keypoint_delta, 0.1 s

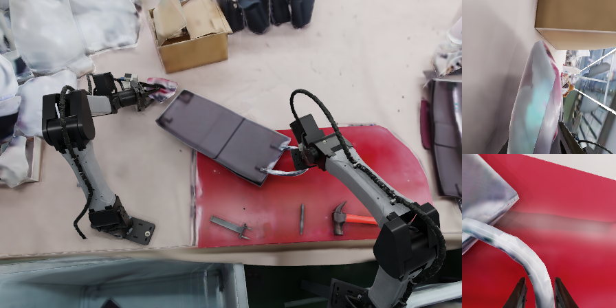R 225 813 312, 11 95 29, 96 -17 20, 30. L -297 847 598, 83 31 46, 23 -95 22, 36. Camera 884, -2 93 37, 100 2 0

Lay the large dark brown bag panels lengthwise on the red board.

R502499500531495505472505493 L499499501497520494507479505
